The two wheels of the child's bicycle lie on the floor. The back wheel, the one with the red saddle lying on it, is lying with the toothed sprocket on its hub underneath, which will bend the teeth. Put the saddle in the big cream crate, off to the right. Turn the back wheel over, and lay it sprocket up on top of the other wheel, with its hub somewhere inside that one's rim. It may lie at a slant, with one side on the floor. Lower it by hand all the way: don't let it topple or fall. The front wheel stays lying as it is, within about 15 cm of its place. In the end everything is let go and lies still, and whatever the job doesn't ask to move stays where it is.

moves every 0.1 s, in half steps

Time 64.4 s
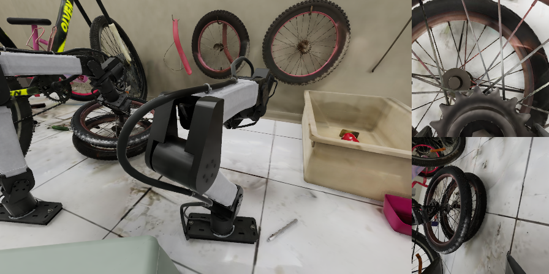C528 R507558399445539574557582500051 L402574446493582557594524477081

R503496501 L478452522533488506490
R501496502 L477440524535488505490
R500496500 L478432526536488503490
L480432530536488503490
L478436526534488504490
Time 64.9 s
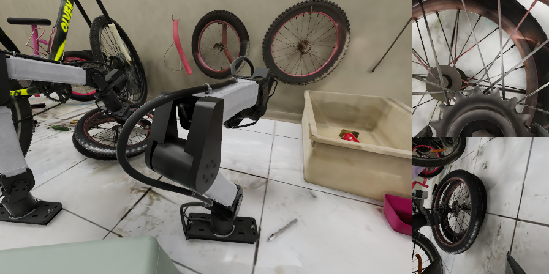C528 R507558399445538574557582500051 L402583446493582557594524477081

L480442525531488506490
L482454522526488506490
L485462518521490504490
L488474516518492504490
L494480513515494503490
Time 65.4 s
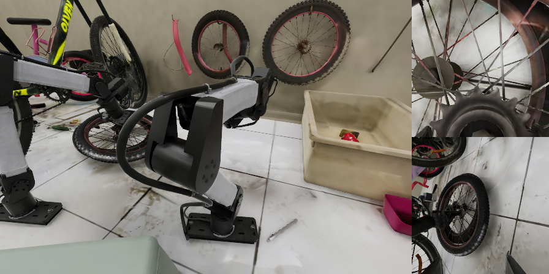C528 R507558399445538574557582500051 L402591446491583556593527476081

L496494509510496501490
L497514499501496502490
L498520497497498499490
L500526496495498498490
L498524497494498497490
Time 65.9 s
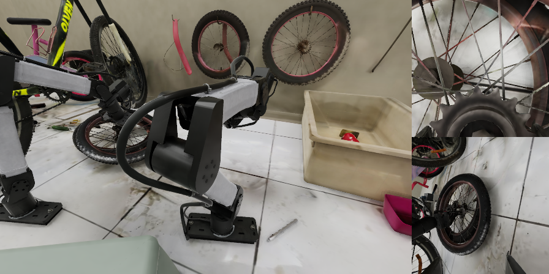C528 R507558399445538574557582500051 L402591446489581558593529476081

L498524497494498497490
L498522497494498497490
L498522497494498497490
L498522497494498497490
L498522497494498497490
L498522497494498497490
L498522497494498497490
L498522497495498498490
L498522497
L501522497498498501490
L502522496500498504490
L502522496503498505490
L502518499504500507490
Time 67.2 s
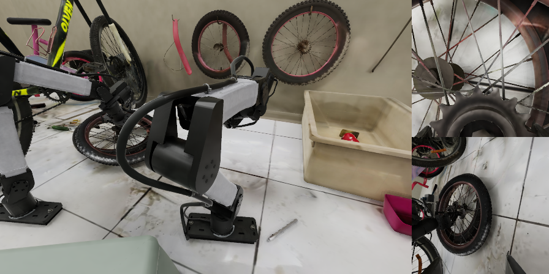C528 R507557399445538574557582500051 L402592445487579560592532478081

L503516501506500506490
L504514502506502506490
L504514502504502507490
L503514501504500507490
L501514502503500505490
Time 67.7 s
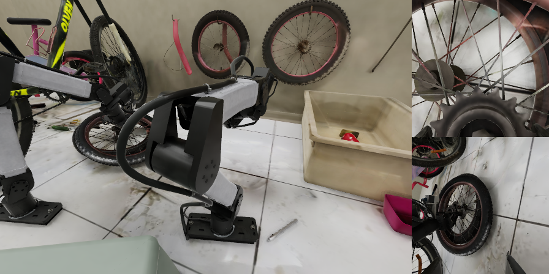C528 R507557399445538574557582500051 L402592445486577562591534478081

L501514502501500506490
L499514503501498506490
L501514502501498506490
L501514502501498506490
L501514502501498506490
L501514502501498506490
L501514502501500506490
L501510502500500504514
L501506502501500502513
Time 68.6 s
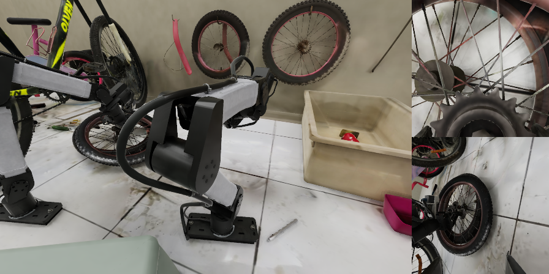C528 R507558399445538574557582500051 L403592445487576563592534479086

L501504502501500502511
L493506492495500503500
L495500487
L498494480
L500476468
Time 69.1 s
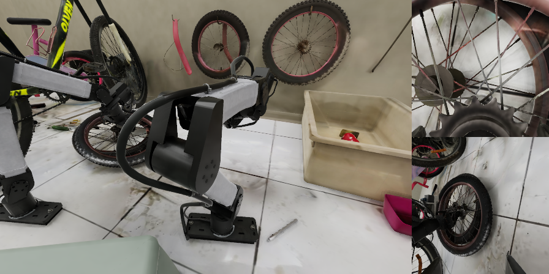C528 R507558399445538574557582500051 L403592445486577563591535478092

L506456458
L506426450507498496500
L502400451514496492500
L494380446520496491500
L480370445524492493500
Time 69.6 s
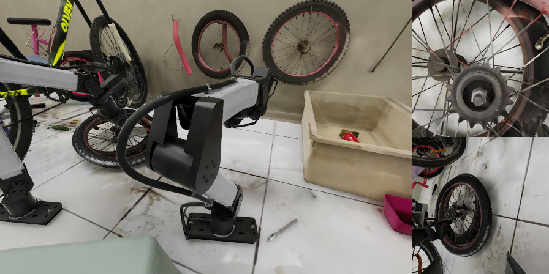C528 R507558399445538574557582500051 L403581433488576563590535475092

L473372444525492495500
L471376445525492495500
L473400460520490495500
L477422472519490496500
L483454487512490498500
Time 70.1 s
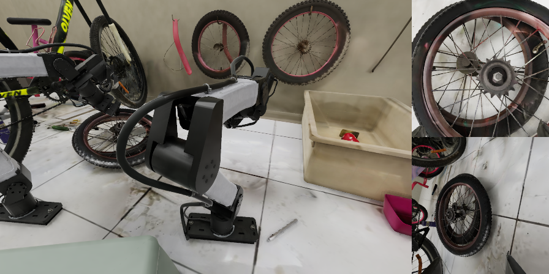C528 R507558399445538574557582500051 L400562424489569571591535479092

L486474492507492501500
L488480495504492500500
L490480494504494500500
L491480496506494499500
L491482496504496500500
L491482496504494500500
L491482496504496500500
L491482496504496500500
L491482496503496498500
L491482496503496498500
L491482496504496500500
L493482495504496500500
L491482496503496498500
L491482496503496498500
L491482496504496500500
L493482495504496500500
L491482496504496500500
L491482496503496498500
L491482496504496500500
L491482496504496500500
L491484496504496500500
L491482496503496498500
L491482496504496500500
L491482496504496500500
L491482496504496500500
L491482496504496500500
L491482496503496498500
